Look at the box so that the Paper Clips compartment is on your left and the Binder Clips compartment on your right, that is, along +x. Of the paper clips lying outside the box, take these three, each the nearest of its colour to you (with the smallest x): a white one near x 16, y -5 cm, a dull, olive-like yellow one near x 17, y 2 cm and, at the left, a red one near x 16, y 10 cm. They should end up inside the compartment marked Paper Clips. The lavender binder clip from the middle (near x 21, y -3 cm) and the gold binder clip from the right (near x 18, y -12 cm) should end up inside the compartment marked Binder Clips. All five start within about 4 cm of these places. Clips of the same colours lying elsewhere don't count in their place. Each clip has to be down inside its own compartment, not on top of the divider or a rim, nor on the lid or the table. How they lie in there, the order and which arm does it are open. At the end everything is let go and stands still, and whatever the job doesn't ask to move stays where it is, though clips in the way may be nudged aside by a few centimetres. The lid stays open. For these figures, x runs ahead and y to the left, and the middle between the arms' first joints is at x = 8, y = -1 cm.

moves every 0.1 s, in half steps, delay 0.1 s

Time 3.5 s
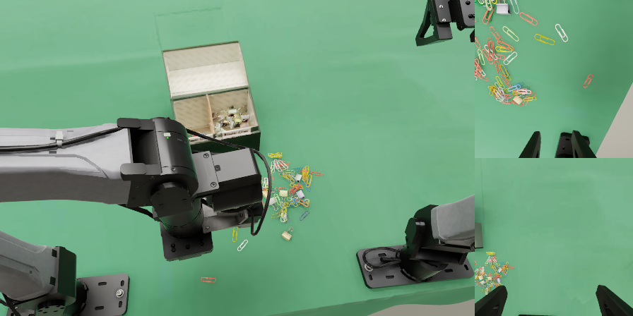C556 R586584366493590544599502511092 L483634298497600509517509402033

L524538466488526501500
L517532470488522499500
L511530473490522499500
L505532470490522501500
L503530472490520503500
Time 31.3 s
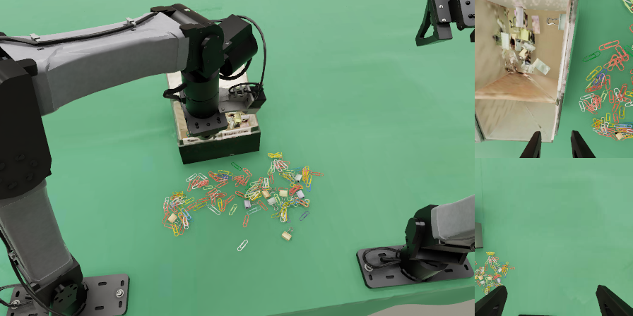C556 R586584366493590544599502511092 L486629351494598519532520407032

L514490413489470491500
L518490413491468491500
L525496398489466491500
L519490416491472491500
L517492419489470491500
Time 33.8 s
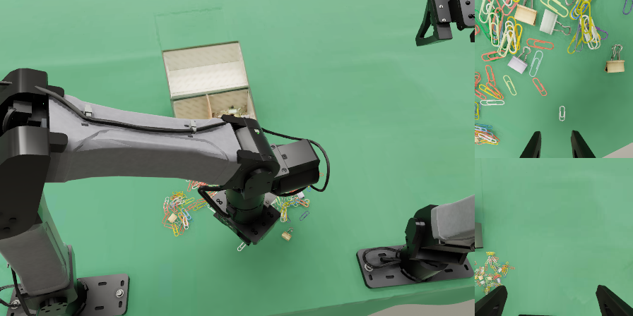C556 R586584366493590544599502511092 L504646308499600502574502433032

L500502484496494502500
L498502484496496502500
L498502484496496502500
L498502486
L495502491
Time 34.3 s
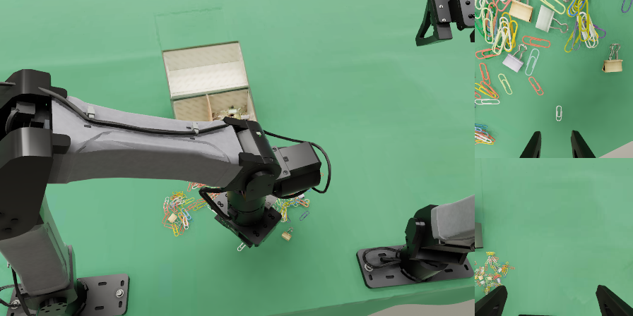C556 R586584366493590544599502511092 L505646307500600500575501434032

L494502495
L494502497
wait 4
L502516498
L506532499500500498500
L506540499
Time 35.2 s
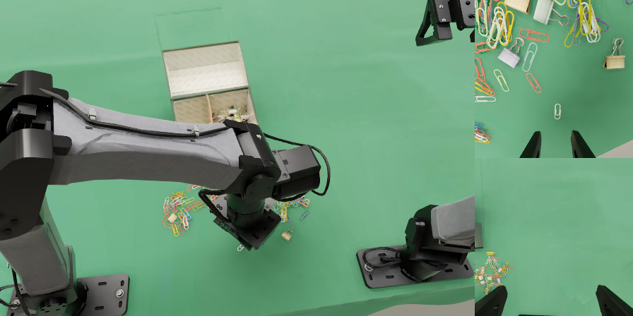C556 R586584366493590544599502511092 L504648306498600499575501434032

L512540503503498494500
L517528506503498492500
L519520506503500490500
L519516506503500492500
L515514506503500494500
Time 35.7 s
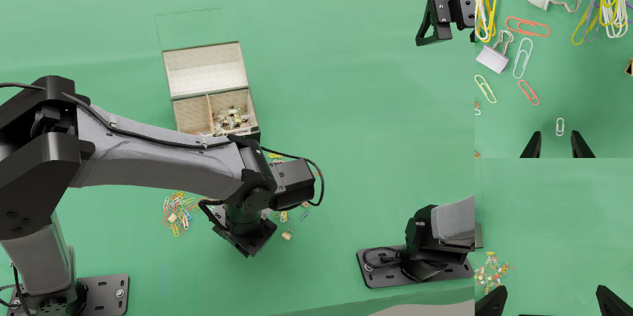C556 R586584366493590544599502511092 L503654306498600499576501435032

L516514504
L512514503
L510512503
L508512503
L504512502
L504512502
L504512502502500496495
L504512502502500496495
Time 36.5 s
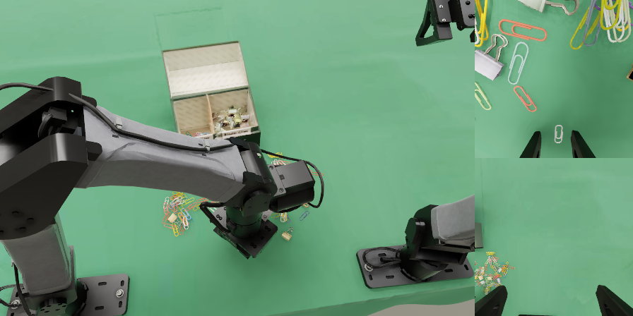C556 R586584366493590544599502511092 L504655306499600499576500435031

L504512502502500498492
L502512504502500498492
L500512504502500500492
L499512506502498500492
L497510506502500500492
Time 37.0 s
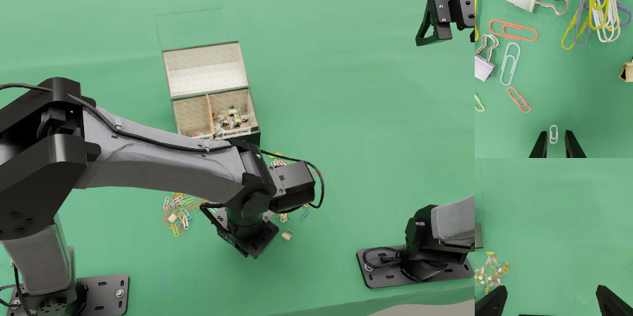C556 R586584366493590544599502511092 L505655305500600498576499434017

L497510506502500500493
L497512506502500502494
L495512506504500502495
L495510506504500502495
L493510507504500502495
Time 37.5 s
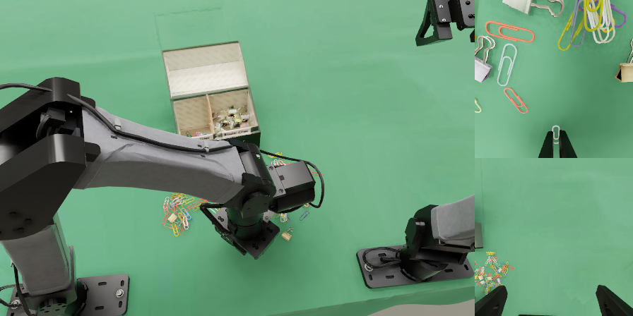C556 R586584366493590544599502511092 L505655305501600498576497434007

L493510507504498502495
L493512507504498502495
L493492507504500502506
L493474507
L495452508
L497428508
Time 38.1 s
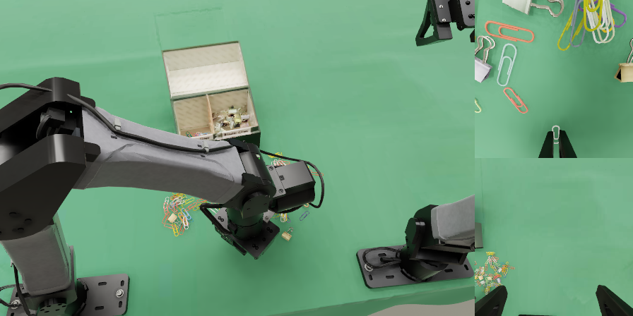C556 R586584366493590544599502511092 L505655305501600497576498435007

L499430510
L505436511506500497500
L501450510506500497500
L501456510506500497500
L505456511507500495500
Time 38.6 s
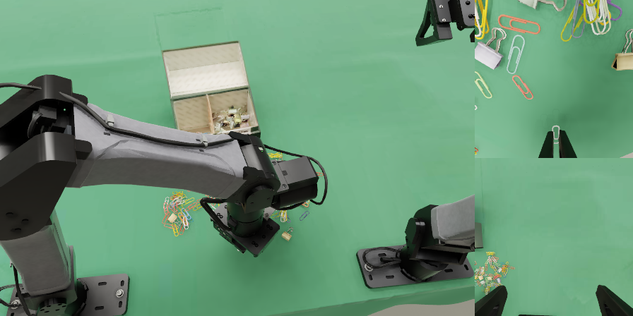C556 R586584366493590544599502511092 L504652304498600496576499435007

L509456513507500493500
L509462511507500493500
L505474509504500496500
L500492504
L496502502
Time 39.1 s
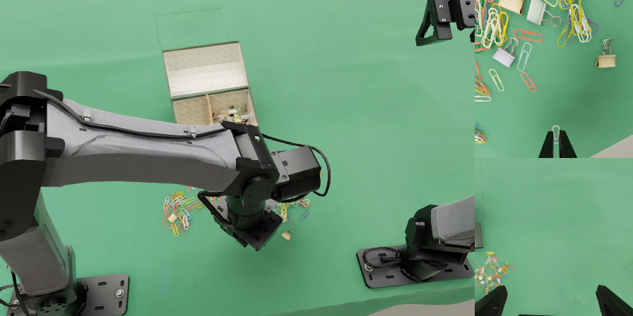C556 R586584366493590544599502511092 L505646306501600499576499435007

L498506502
L500506500
L500504500
L502504500
L500504500
L502504500
L502504500
L502504500
L502504500
R485510488499488494495 L492480517502508500500
R471522475495474487495 L484458534506516503500
R469524472496472485500 L482454536506516503500
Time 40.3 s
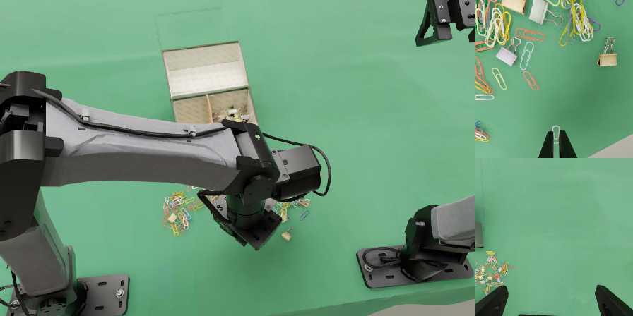C556 R584586366492590542599502515088 L505644307500600500574500433007

R471518471500470482495 L473446547510522503500
R477516471500472480495 L464444554509526505500
R475520469500470480500 L459434562512528503500
R475520471500468480494 L456436572512530503500
R477522471500468478494 L452444573512534503500
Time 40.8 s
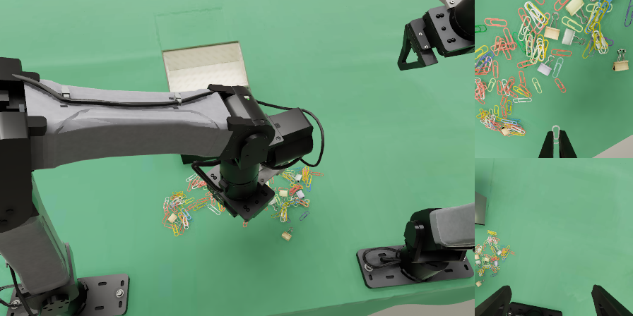C556 R576590359491593537594495535081 L500636319498600505567505425007

R477520473502468478500 L449454575511534505500
R477522473502468480495 L451460577511536507500
R477520475502468480495 L455462578511536505500
R476520477502468480500 L457462578513536506500
R476520477502466482494 L457468578511536507500
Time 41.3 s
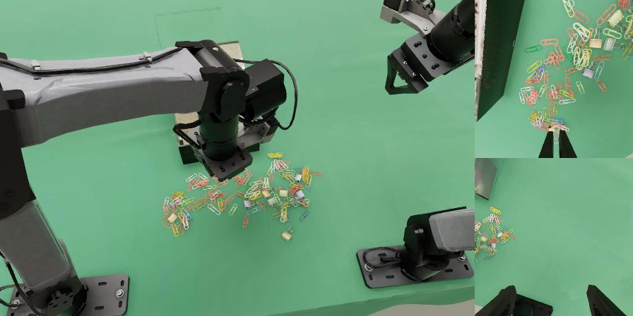C556 R569595353493594532583488555074 L492631335496599511554511416007

R477522475502466482494 L457470580511536507500
R477522475502468482500 L461472582511536507500
R475522475502466482495 L463484582511536509500
R476522477502468482495 L466494585509536511500
R478522477502468484500 L470502585509536513500
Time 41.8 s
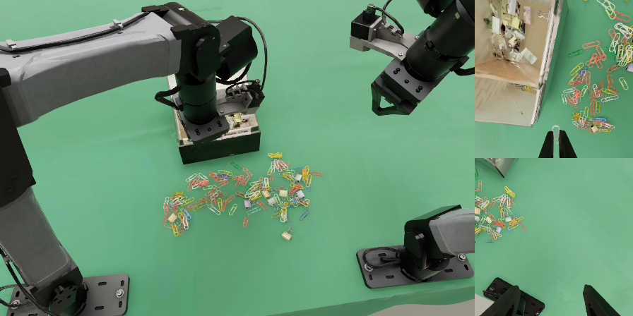C556 R562600347494596527567484573064 L484625351496598518538518410007

R473526473502464484494 L474522586509534511500
R467530468502458482494 L481538582509532509500
R478522477502468486500 L491534561508526505500
R480520482502470486495 L500552550508518503500
R480522482502470486495 L506570541506512499500
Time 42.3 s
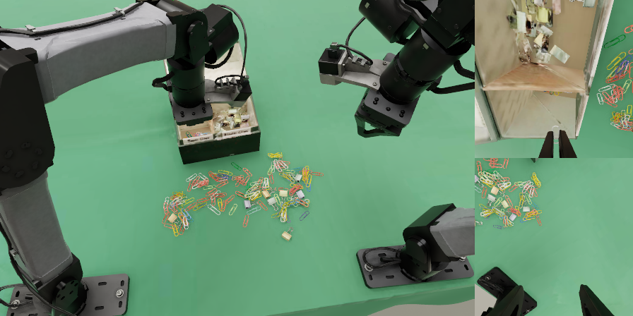C556 R555605341495597524547482586056 L478630362492598520524522405007

R478526479502468486500 L504578535504508498500
R473534473500464486495 L500580532
R469538472498460486495 L502572532504504496500
R461542468498452484492 L505548527506502497514
R459546467496450483494 L506532519506502497509
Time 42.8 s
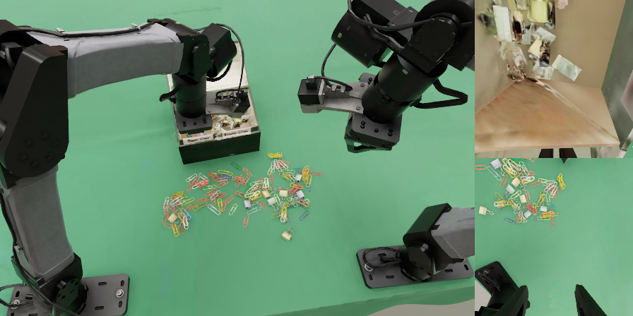C556 R548611334495598520522482596047 L477642365492598521521522405011

R459548467496448483488 L506520515504502496505
R459550467496448483490 L503518510
R460550465496448485495 L501518508
R460552465493448487500 L501518506
R460554463493448487500 L499516506
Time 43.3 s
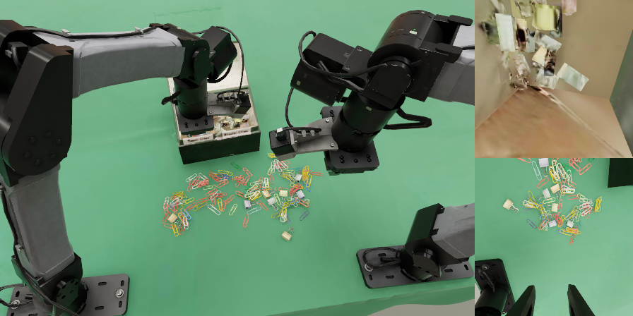C556 R539620326498599514488485598035 L478643367493597522521523405017

R460556461493446489500 L500512504
R460558459491444491500 L500506502
R462558458489444491500
R462560458489444493500
R463562454487444492500
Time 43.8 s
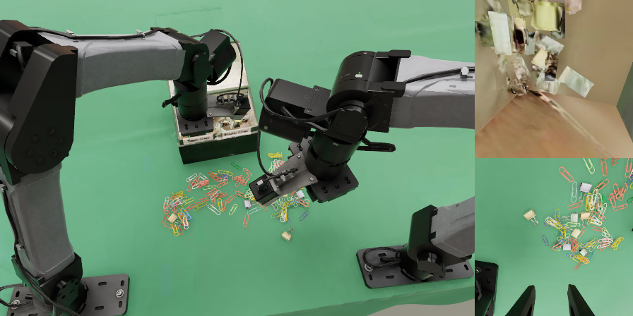C556 R531630319500599511455491589035 L478644368493597523521524405017

R476546465488460497500
R481544468488462497500
R485542470490464497500
R488546466489462495500
R493538473491472495500
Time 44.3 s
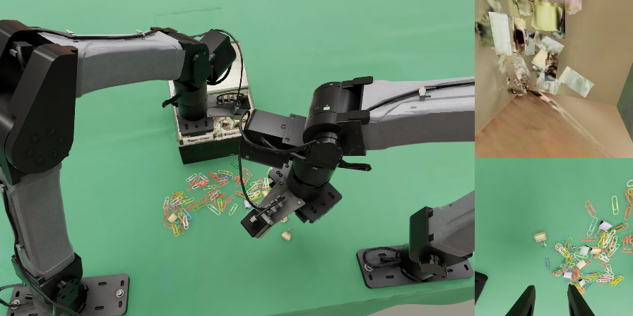C556 R526637314499600507435495576035 L478644368493597523521524405017

R496532477491476495500
R500530478490478497500
R503532476491478495500
R505532476491480493500
R503528476491480493500
